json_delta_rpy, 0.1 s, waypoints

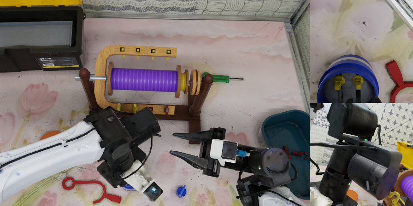R 186 -88 244, 16 97 16, 95 -19 25, 30. L 149 21 92, -18 -14 -97, -71 70 3, 15. Camera -3 -11 843, 43 -4 -90, -1 -100 4

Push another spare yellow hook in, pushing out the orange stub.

{"right": {"position": {"x": 0.3, "y": 0.5, "z": -0.2}, "rotation": {"roll": 0.3, "pitch": -0.3, "yaw": -0.3}}, "left": {"position": {"x": 3.4, "y": -3.0, "z": -21.7}, "rotation": {"roll": -0.6, "pitch": -0.3, "yaw": -0.3}, "grip": 0.16}}
